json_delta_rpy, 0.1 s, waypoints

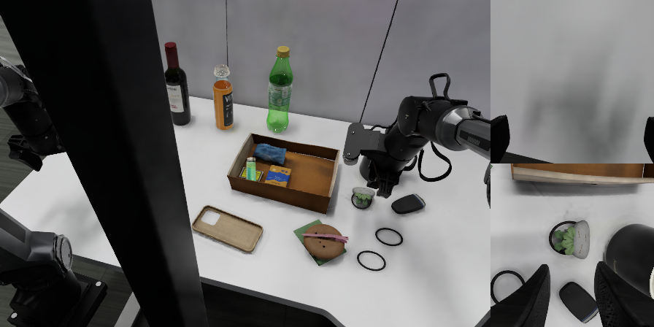R 370 -200 125, 30 12 -94, 95 -3 30, 31. L 211 422 131, 15 8 -99, 23 -97 -4, 99. Camera -183 -91 653, 68 20 -70, 29 -96 0

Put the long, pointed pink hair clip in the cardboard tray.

{"right": {"position": {"x": -41.7, "y": 22.7, "z": -2.5}, "rotation": {"roll": 0.7, "pitch": 8.0, "yaw": 3.5}, "grip": 0.32}, "left": {"position": {"x": 0.5, "y": 0.1, "z": 0.0}, "rotation": {"roll": 0.4, "pitch": 0.1, "yaw": 0.0}}}
